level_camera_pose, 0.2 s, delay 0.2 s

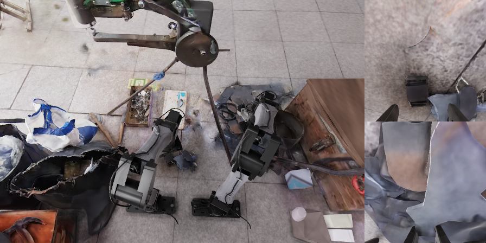R 312 897 406, 1 100 1, 95 -1 33, 21. L -48 908 323, 1 100 2, 93 -2 36, 59. Camera 965, 1 89 46, 100 -1 0
R578724351501600501595499533021 L488727331501600502593498536059

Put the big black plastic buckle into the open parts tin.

R578728351500600499594500534039 L487729328500600499593501537059
